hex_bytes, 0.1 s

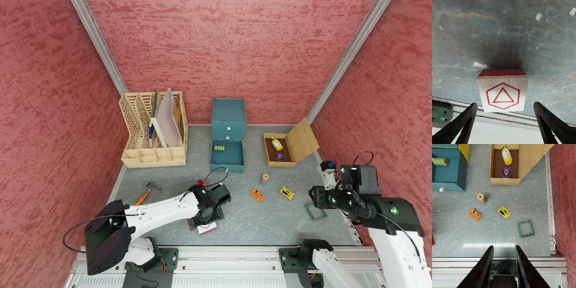R 368 566 225, 0 87 50, 100 0 1, 34. L -35 739 179, 2 100 0, 94 -2 33, 93. Camera 799, 1 78 63, 100 -1 0

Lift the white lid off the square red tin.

800800800800800800A3C80B80282480A7FF7FA000
